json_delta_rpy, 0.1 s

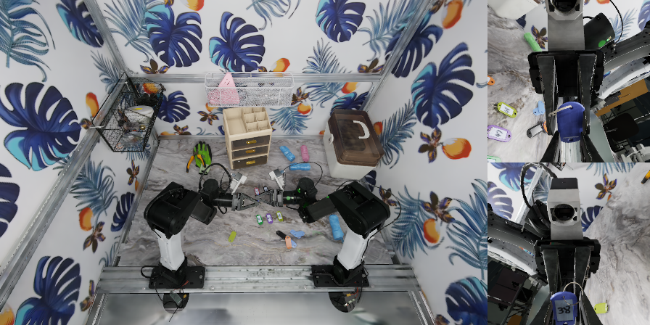R 260 -4 165, 1 100 -1, 54 -1 -84, 25. L 242 11 155, -10 -99 -3, -55 3 84, 20. Camera -131 62 892, 62 -1 -79, -1 -100 0

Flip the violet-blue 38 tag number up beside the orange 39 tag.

{"right": {"position": {"x": 1.3, "y": 0.0, "z": 0.4}, "rotation": {"roll": 0.0, "pitch": 0.2, "yaw": -0.3}, "grip": 0.14}, "left": {"position": {"x": -1.3, "y": -0.5, "z": 0.5}, "rotation": {"roll": -0.1, "pitch": -0.4, "yaw": -0.4}, "grip": 0.14}}
